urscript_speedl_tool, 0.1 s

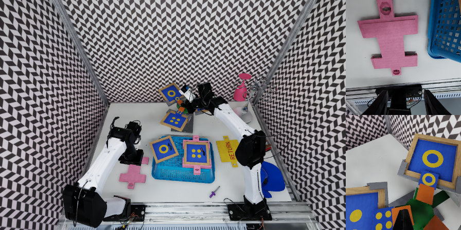R 50 671 618, -68 57 46, 56 1 83, 0. L -200 751 299, 0 100 -6, 99 0 -13, 51. Camera 905, -1 78 63, 100 1 0

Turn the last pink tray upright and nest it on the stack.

speedl(in_tool([0.000, 0.000, 0.000, 0.00, 0.00, 0.00]), a=5) # right
rq_move(255) # right
speedl(in_tool([-0.086, -0.048, 0.121, 0.01, -0.23, -0.11]), a=5) # left
rq_move(114) # left
